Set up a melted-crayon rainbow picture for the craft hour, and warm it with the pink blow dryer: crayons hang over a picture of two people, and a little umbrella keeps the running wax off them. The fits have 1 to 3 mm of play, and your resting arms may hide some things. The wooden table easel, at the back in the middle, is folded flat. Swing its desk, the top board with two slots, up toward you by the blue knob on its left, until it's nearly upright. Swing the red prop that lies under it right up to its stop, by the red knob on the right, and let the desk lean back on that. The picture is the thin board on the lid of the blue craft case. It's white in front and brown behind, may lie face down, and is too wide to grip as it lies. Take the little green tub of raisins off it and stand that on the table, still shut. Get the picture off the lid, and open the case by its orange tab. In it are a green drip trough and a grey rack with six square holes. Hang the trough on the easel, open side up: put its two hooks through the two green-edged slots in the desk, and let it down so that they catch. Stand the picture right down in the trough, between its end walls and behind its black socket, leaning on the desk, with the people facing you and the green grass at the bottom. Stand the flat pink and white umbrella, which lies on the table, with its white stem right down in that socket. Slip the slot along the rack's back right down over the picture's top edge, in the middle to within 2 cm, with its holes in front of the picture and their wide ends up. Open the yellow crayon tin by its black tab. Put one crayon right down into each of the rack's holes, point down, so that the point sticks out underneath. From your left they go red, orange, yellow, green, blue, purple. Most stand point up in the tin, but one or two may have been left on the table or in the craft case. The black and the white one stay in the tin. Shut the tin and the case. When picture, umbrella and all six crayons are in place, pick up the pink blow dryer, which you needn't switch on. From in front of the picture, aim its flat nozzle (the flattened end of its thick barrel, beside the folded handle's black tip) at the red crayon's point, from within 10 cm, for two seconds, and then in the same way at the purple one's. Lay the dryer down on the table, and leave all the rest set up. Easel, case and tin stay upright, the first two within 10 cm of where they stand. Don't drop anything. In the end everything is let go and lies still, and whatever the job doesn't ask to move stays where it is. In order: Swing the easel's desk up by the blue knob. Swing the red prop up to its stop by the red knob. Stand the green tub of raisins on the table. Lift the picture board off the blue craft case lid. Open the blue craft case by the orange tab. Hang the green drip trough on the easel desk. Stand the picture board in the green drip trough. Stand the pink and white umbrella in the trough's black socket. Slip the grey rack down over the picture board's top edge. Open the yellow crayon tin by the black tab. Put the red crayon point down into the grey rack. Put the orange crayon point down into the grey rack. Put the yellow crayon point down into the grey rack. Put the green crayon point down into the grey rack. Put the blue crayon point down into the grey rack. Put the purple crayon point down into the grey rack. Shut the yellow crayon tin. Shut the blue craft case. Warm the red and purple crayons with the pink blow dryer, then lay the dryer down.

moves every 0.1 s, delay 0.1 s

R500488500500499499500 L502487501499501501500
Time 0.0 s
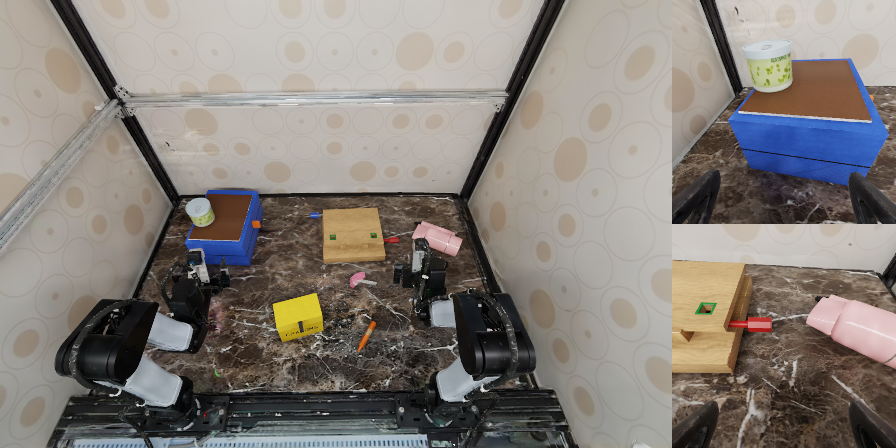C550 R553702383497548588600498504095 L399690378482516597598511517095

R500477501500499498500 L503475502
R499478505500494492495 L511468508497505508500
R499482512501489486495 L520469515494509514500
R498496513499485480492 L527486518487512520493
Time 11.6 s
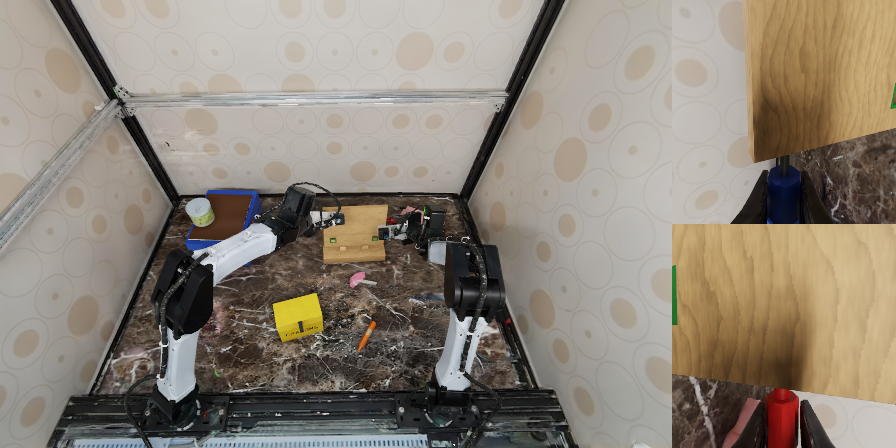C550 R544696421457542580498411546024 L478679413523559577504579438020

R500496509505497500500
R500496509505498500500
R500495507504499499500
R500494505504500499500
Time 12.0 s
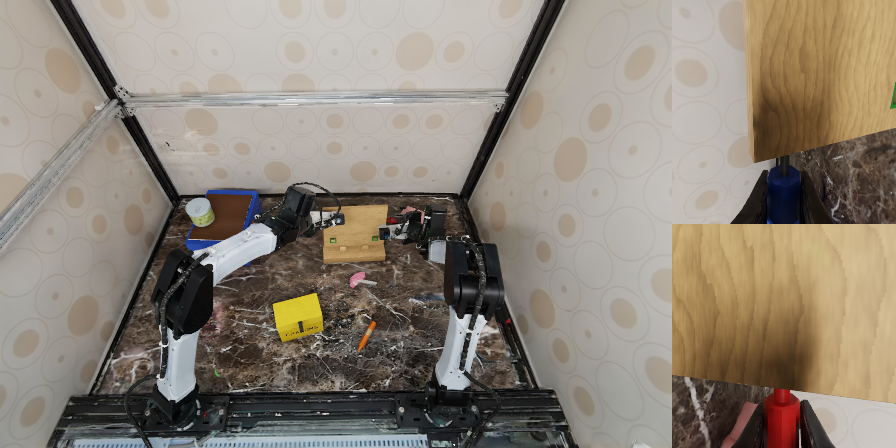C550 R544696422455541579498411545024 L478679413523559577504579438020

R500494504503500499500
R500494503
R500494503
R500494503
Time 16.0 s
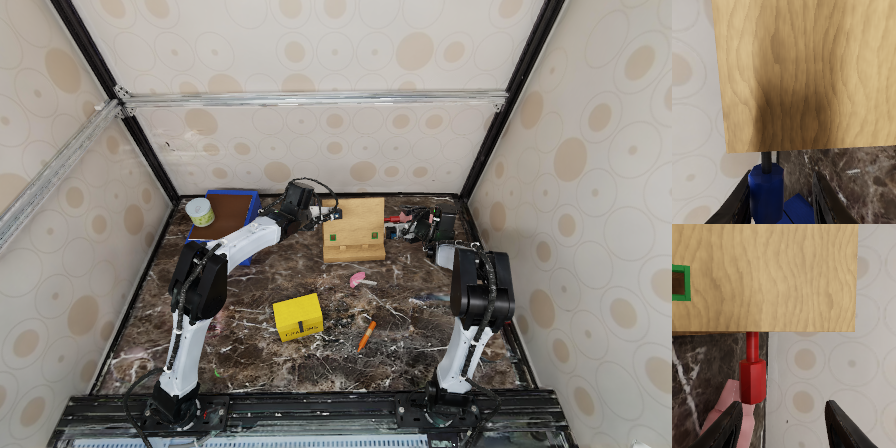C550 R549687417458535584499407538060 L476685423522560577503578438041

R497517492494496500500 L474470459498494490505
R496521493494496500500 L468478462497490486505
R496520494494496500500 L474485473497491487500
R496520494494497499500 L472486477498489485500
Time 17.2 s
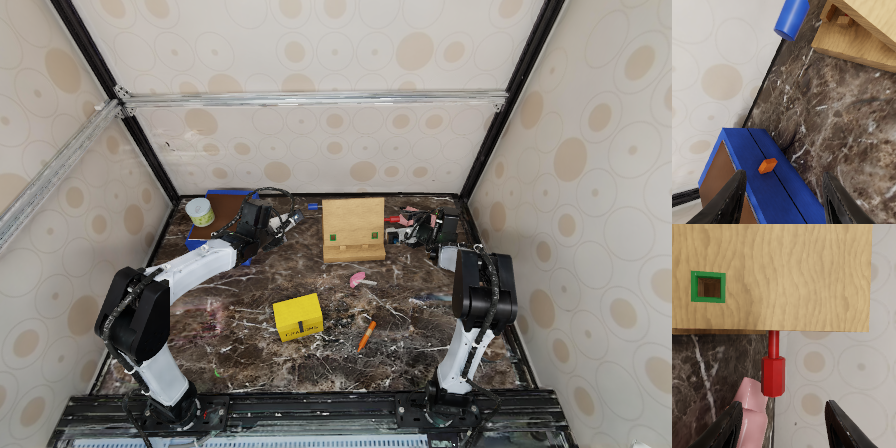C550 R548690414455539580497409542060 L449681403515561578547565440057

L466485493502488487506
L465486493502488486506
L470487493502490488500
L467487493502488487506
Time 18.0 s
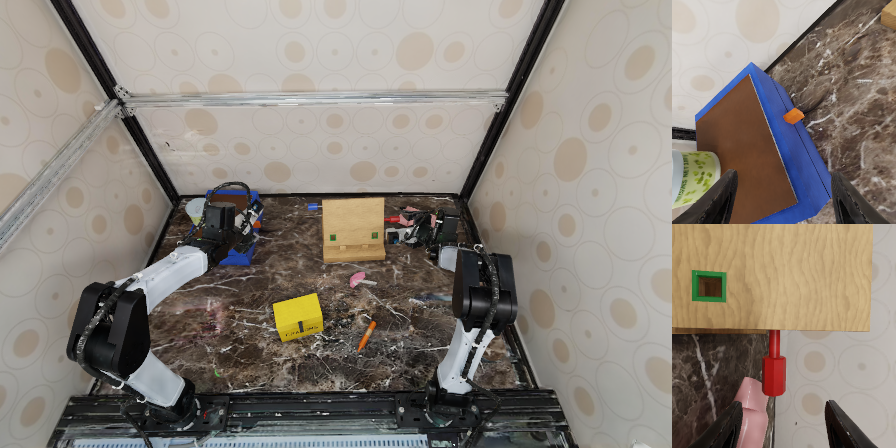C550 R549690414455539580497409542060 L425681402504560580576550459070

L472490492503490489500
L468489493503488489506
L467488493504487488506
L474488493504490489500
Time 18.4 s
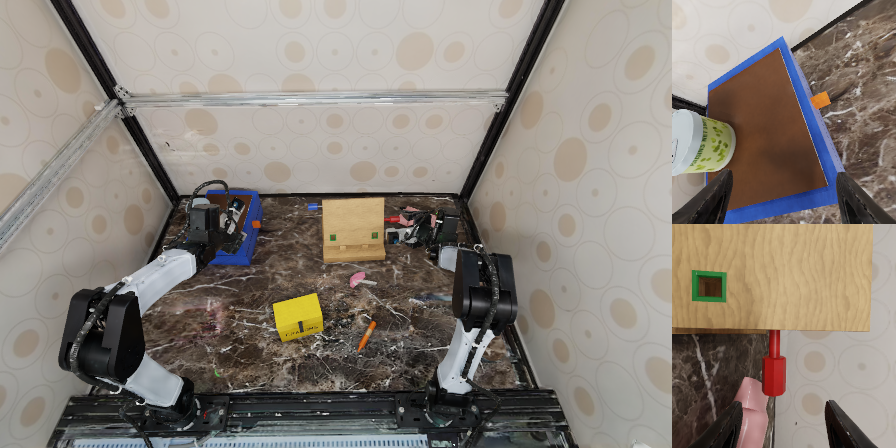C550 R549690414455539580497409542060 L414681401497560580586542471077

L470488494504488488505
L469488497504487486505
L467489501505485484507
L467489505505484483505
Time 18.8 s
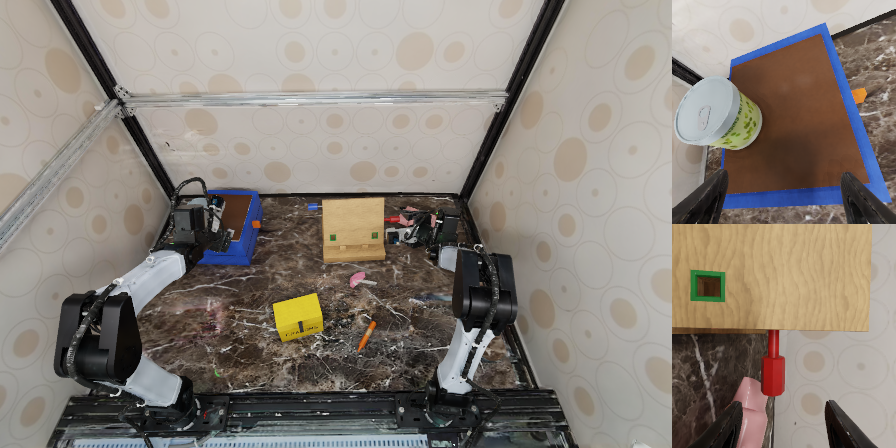C550 R549690414455538580497409542060 L402681400491559580594532487084

L481489506505489487500
L488490511505492487500
L491491515505493488500
L490491516505493488500
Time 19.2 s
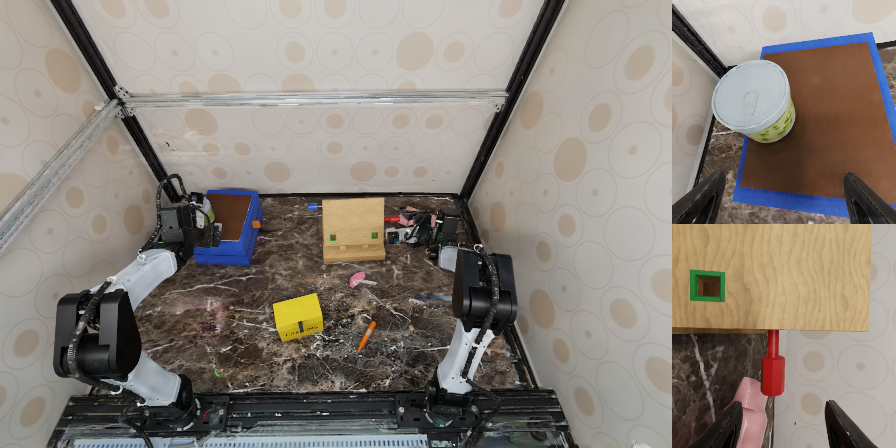C550 R549690414455538581497409542060 L394680402487558580598519502087

L491490513504494491500
L493490510504496492507
L495490509504497493507
L495491509503497493500
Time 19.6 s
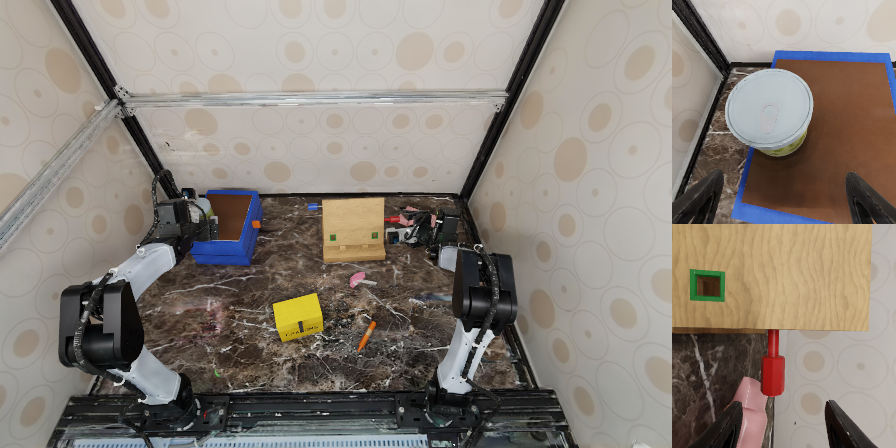C550 R549690414455538581497409542060 L391680406486558580599510511091

L495492509503497494500
L496491509503498494500
L496492508503498495500
L497492506503499496500
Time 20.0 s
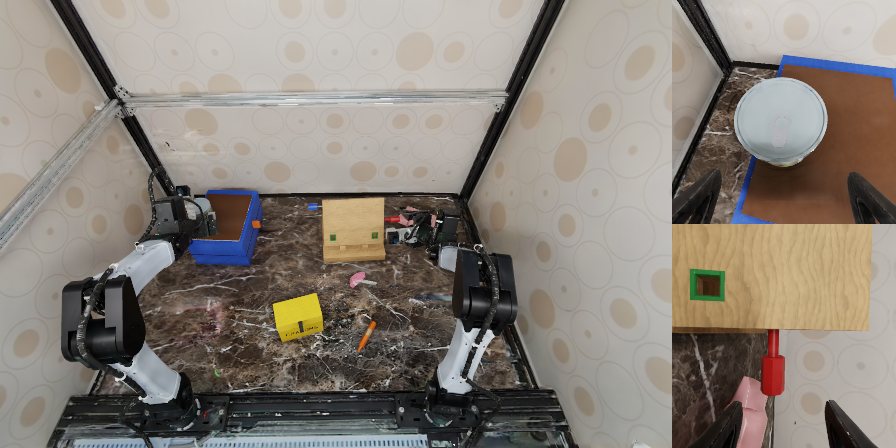C550 R549690414455538581497409542060 L389680408485558580599503516093

L499492504502500498500
L500492503
L501491503
L501492502
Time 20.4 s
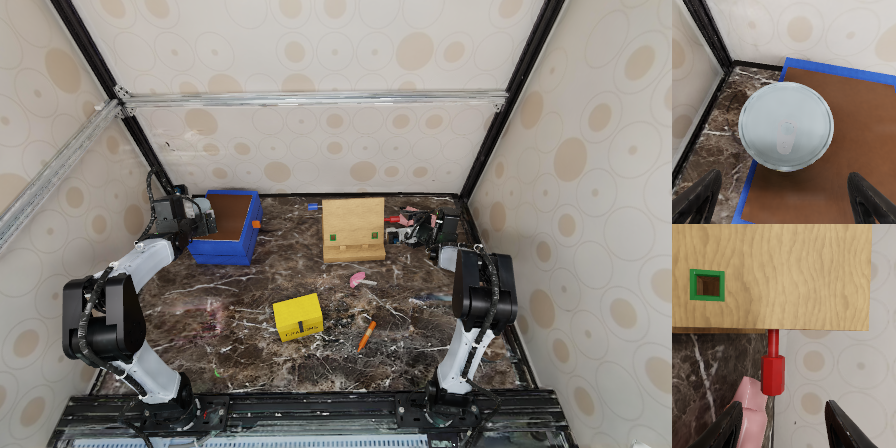C550 R549690414455538581497409542060 L388680409485557581598501518093

L501493502
L500494501
L500496500
L500498499
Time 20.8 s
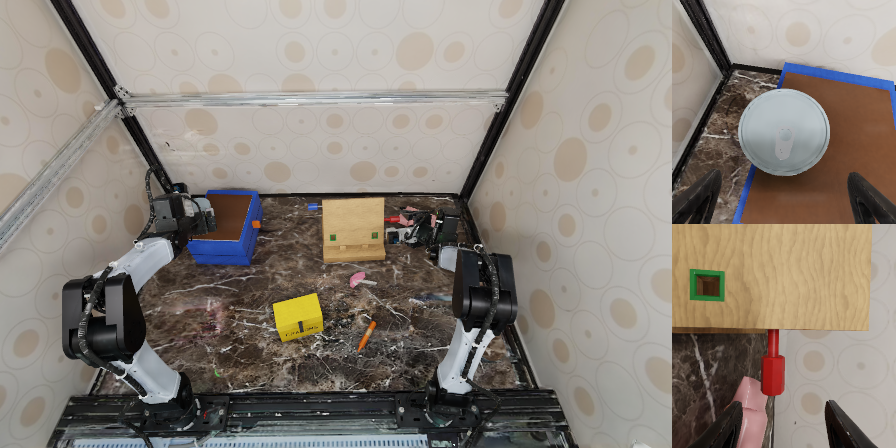C550 R549690414455538581497409542060 L388678410486556581599500517093

hold
hold
hold
hold
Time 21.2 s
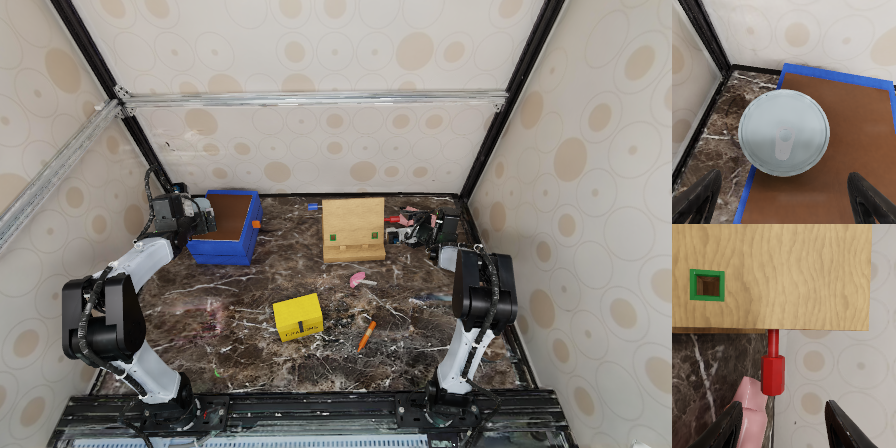C550 R549690414455538581497409542060 L388678410486556582599500516093

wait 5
L500498500
L498503507
L496507515
L495511521
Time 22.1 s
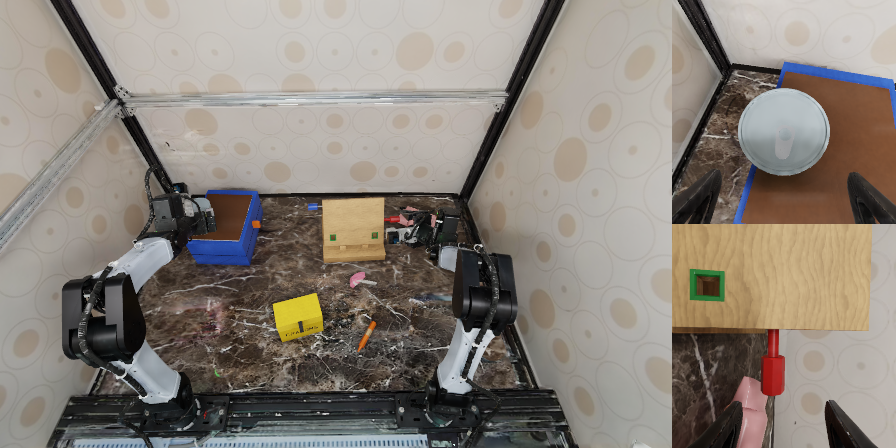C550 R549690414455538581497409542060 L388678410486556582599500516093

L494519524
L496523522500500500500
L496520520
L497515520
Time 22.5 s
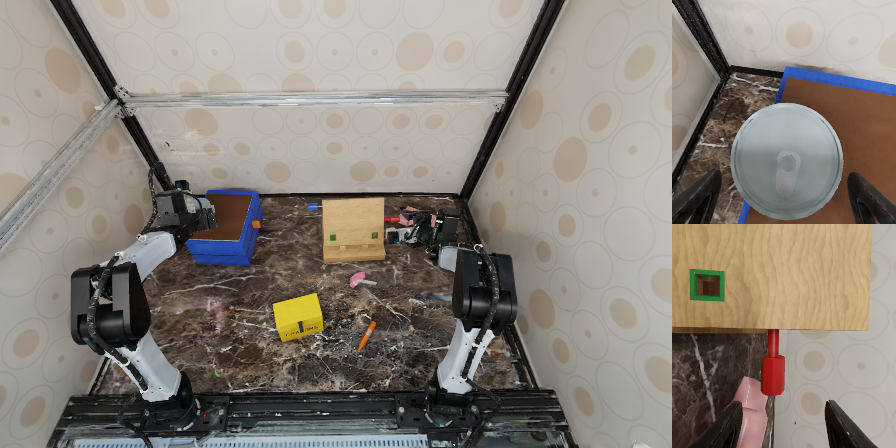C550 R549690414455538581497409542060 L386682416486557581599501517093

L496512522
L497509517
L498508512
L499507506
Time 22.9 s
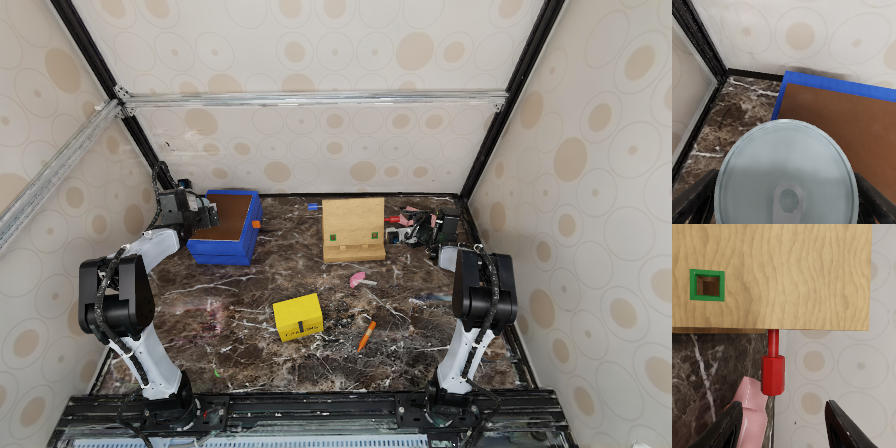C550 R549690414455538581497409542060 L386684420486556581599501517093

L499506506
L499507506501500500495
L499507506501500500495
L499507504500500500492
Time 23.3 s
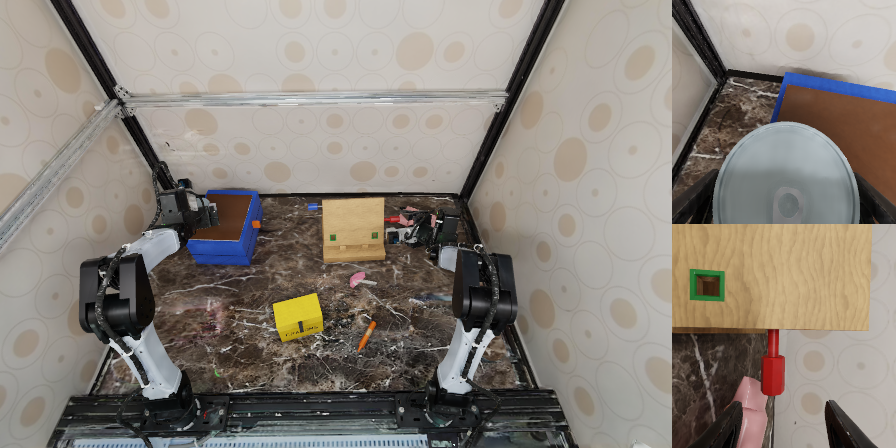C550 R549690414455538581497409542060 L386684421486556582599501517091

L500505503500500500492
L500501501500500500492
L500499501500500500492
L500499500500500500492
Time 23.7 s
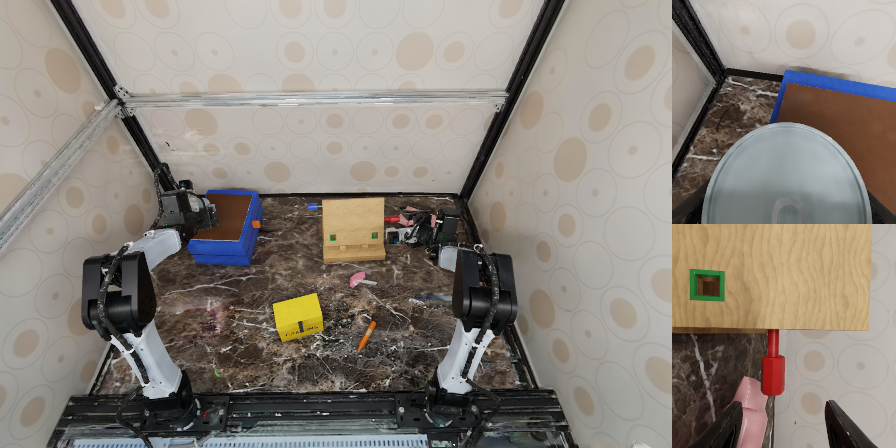C550 R549690414455538581497409542060 L385686421486556582599501517080

L500500500500500500492
L500501499500500500492
L500502499499500500492
L499502499499500500492
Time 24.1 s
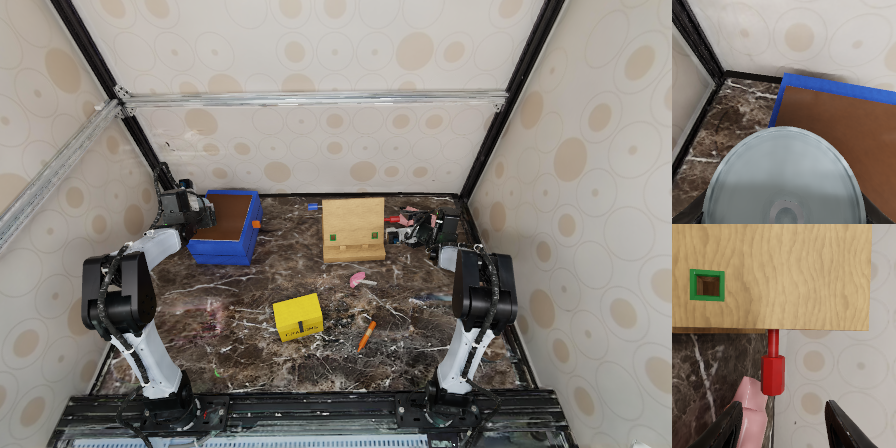C550 R549690414455538581497409542060 L386685422486555582599500516072

L499502499499499500495
L500502499499499500495
L500502499499500500506
hold
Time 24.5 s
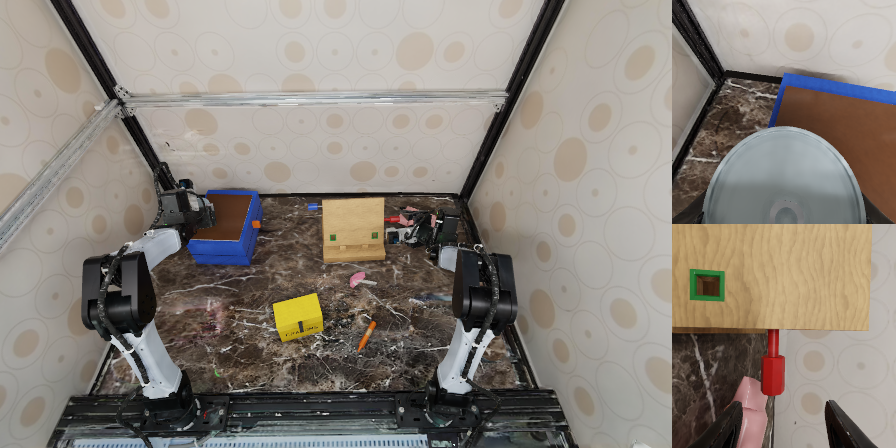C550 R549690414455538581497409542060 L386685422486555582599500516072

hold
L500502499
L500489499
L500477498
L502468489499498500500
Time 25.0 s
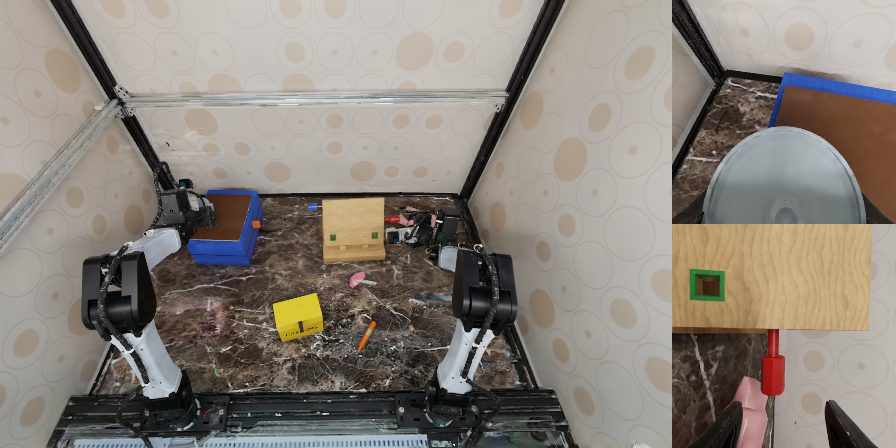C550 R549690414455538581497409542060 L386685422487557581599500516072

L503459480501496500500
L504457468502493499500
L503456458503490499500
L504462452504488499500
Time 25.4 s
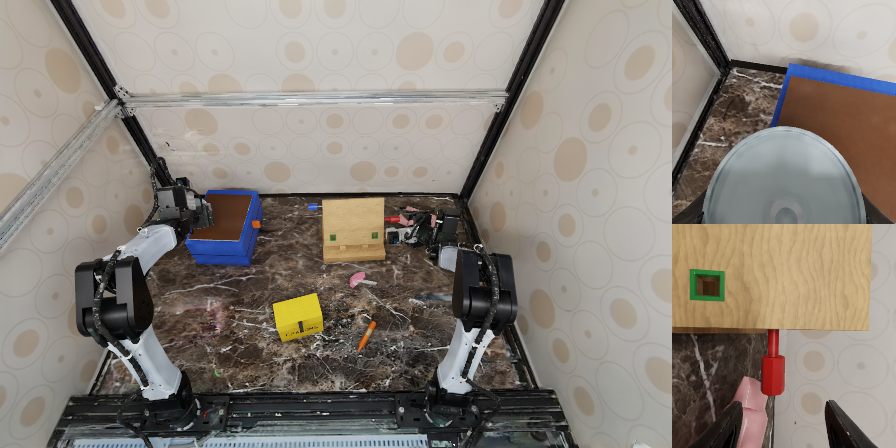C550 R549690414455538581497409542060 L385681416484561578598501519072

L504476450503487499500
L501488450502487499500
L498494451502486499500
L496499454503486499500
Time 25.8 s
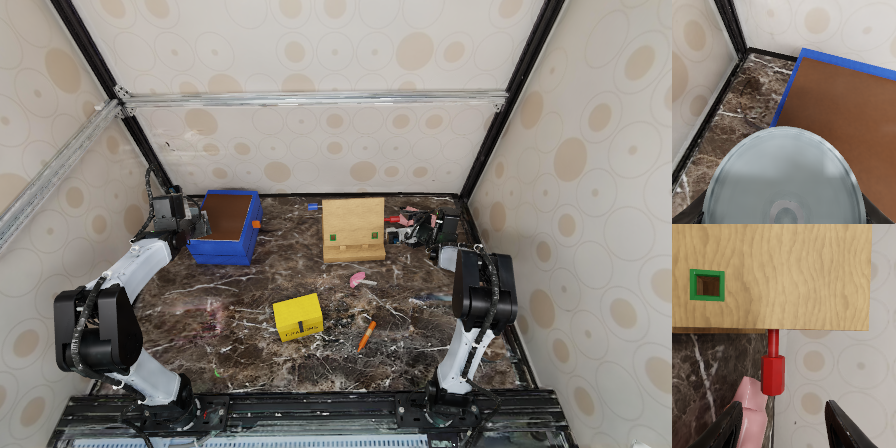C550 R549690414455538581497409542060 L387678401477563575596500529072

L495500456505486500500
L494502458505486500500
L495496473507489500500
L494494476508489501500
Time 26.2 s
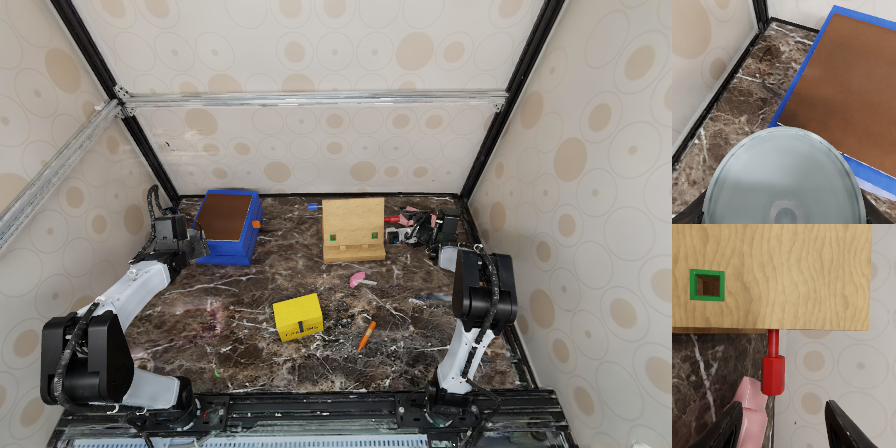C550 R549690414455538581497409542060 L386684386470566569592502539072

L494497473509489501500
L494502465508488501500
L495496475509490501500
L494495478510489502500
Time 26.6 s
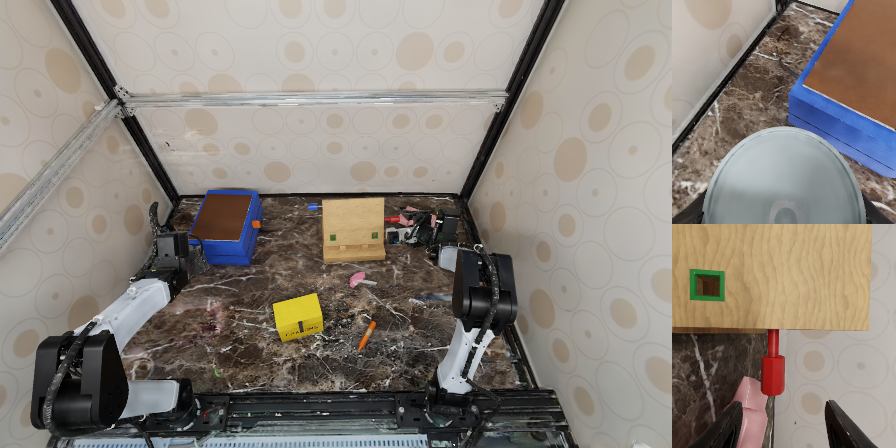C550 R549690414455538581497409542060 L385689375464567565589502546072

L494498476510489502500
L493505467509487502500
L494499476508490502500
L491505488510487503500
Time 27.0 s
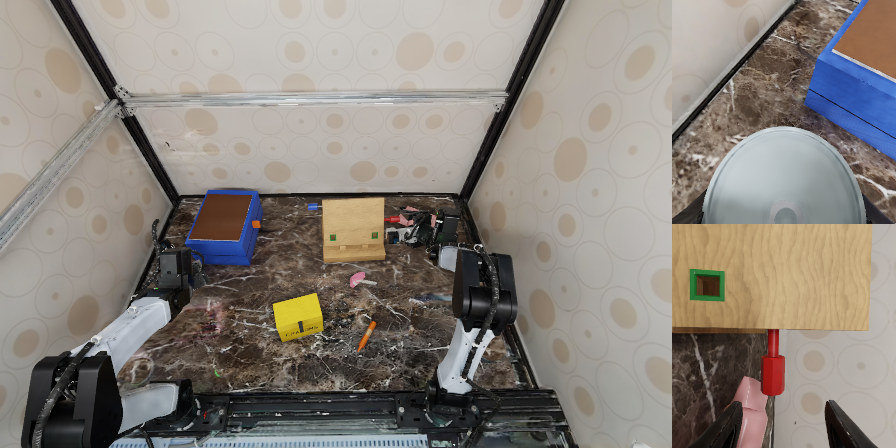C550 R549690414455538581497409542060 L384694366458566563585503553072

L489515496510485503500
L488526496509483504500
L487530500509483504500
L488521507511485504500
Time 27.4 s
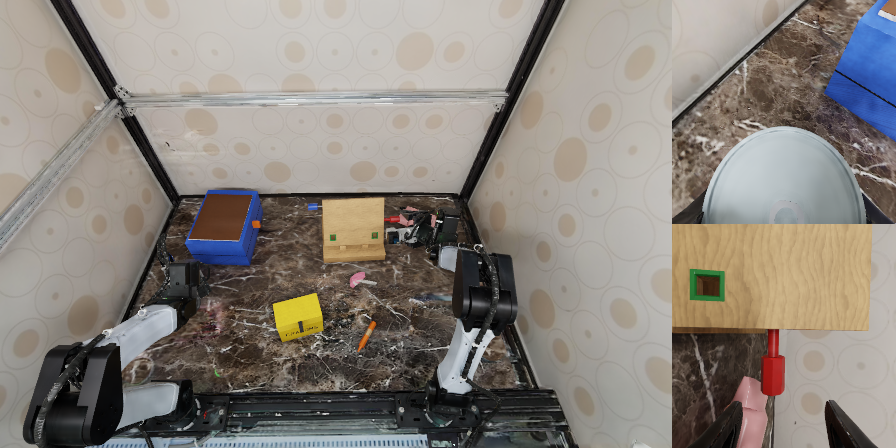C550 R549690414455538581497409542060 L382704362451565558578505562072

L489508511514487504500
L491502511514490503500
L493500509513493503500
L495501505510494503500
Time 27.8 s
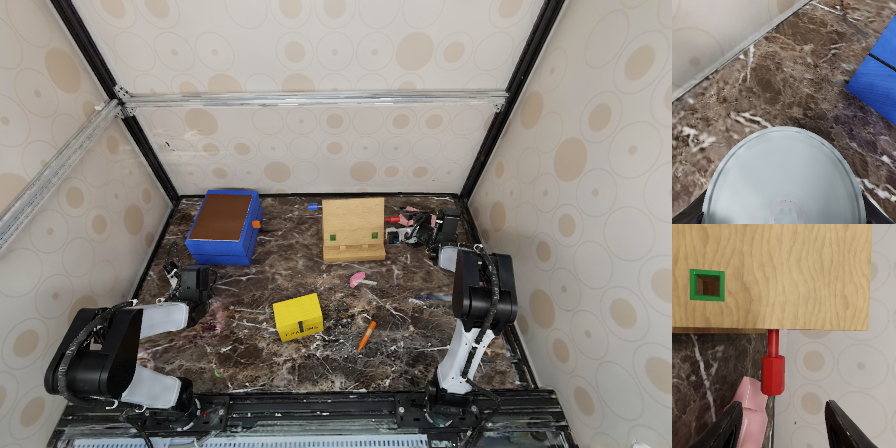C550 R549690414455538581497409542060 L380712364444563555573505569072

L496499503508495503500
L496497502508496502500
L496497501507496502500
L496500499506497502500
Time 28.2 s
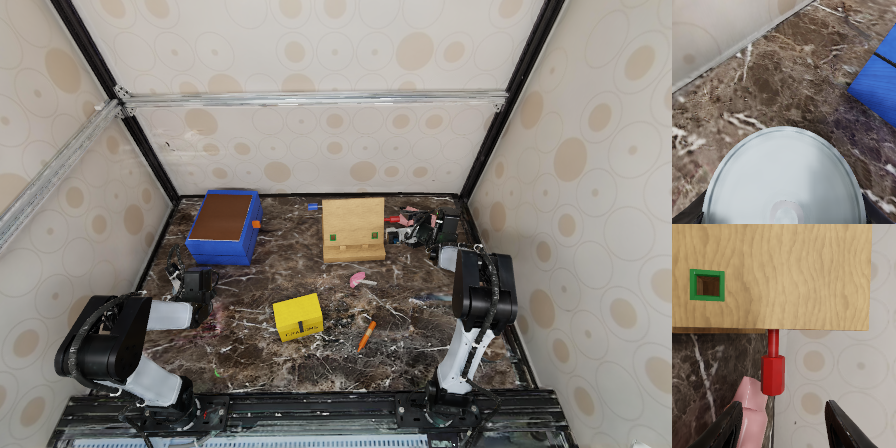C550 R549690414455538581497409542060 L380715365443561556571503570072

L496502499505497502500
L497504497504497502500
L497506496503497502500
L498506494501498502500
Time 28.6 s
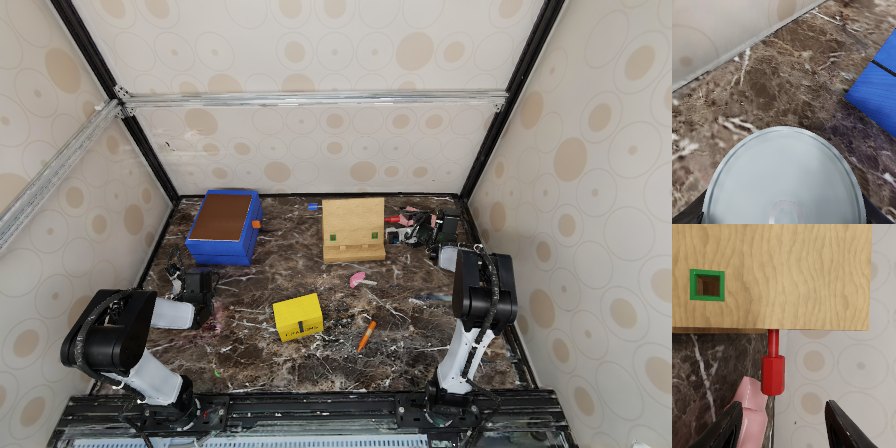C550 R549690414455538581497409542060 L379715367442557558571500571072

L498506492
L499506490
L500506490
L500506490
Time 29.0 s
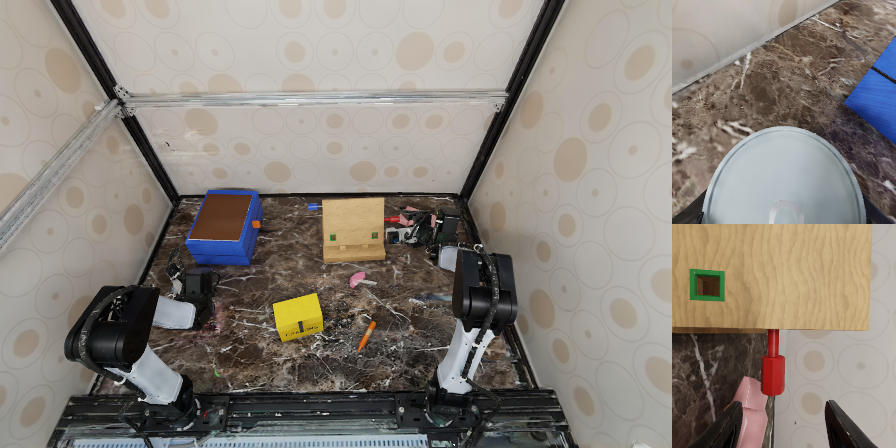C550 R549690414455538581497409542060 L379715367441555559570499572072

L500506490
L500506490
L500506491497499500500
L500506492496499500500
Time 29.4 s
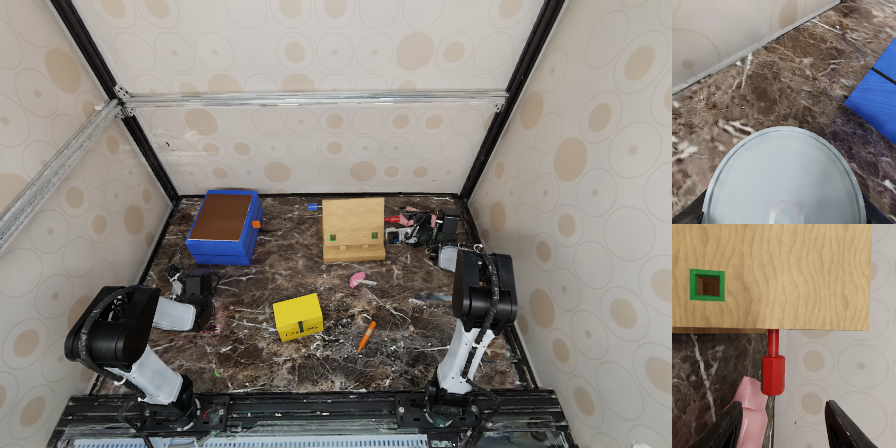C550 R549690414455538581497409542060 L379715367440554559570498572072

L500506493496499499500
L500506493497500499500
L500505495
L500505495
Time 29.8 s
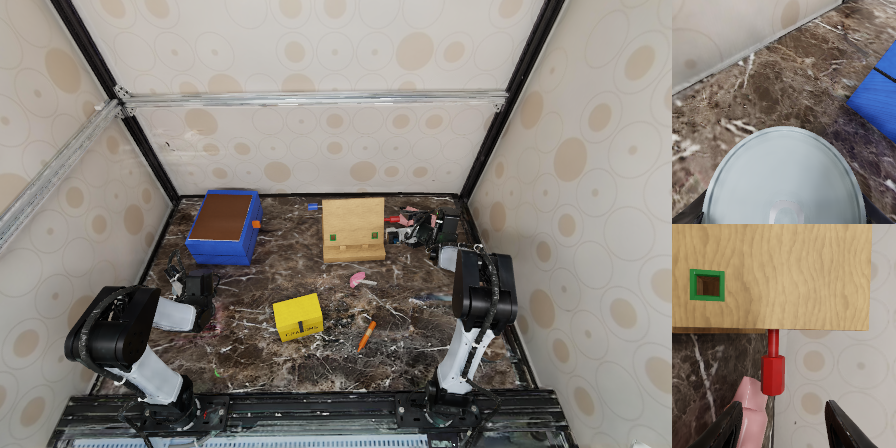C550 R549690414455538581497409542060 L379715366440554559569498572072

L501505496
L501505497
L501505497
L500504497
L501504497
L501504497
L501504498
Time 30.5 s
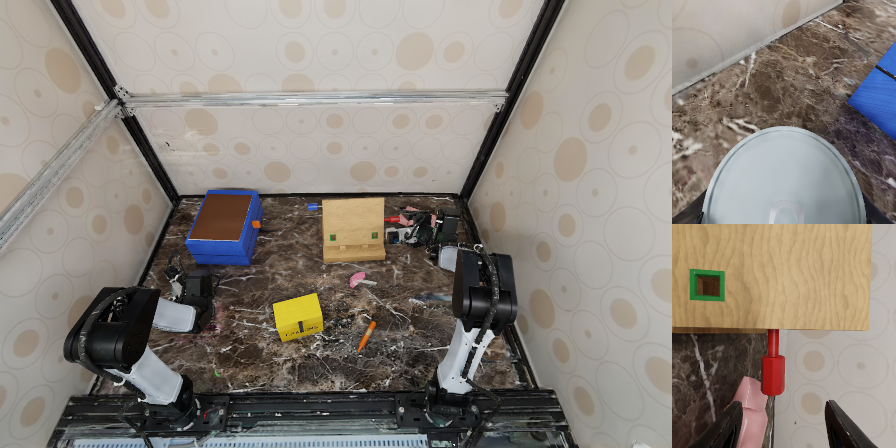C550 R549690414455538581497409542060 L379715366440554559569499572072

L501504498
L501503498
L501503498
L500503498
L500503498
L500503498
L501503498
L501503498
L501503498
R493496500497502506500 L500503498498500500520
R487492499494504511500 L500503498498500500520
R481488498491507517500 L499499502500499501513
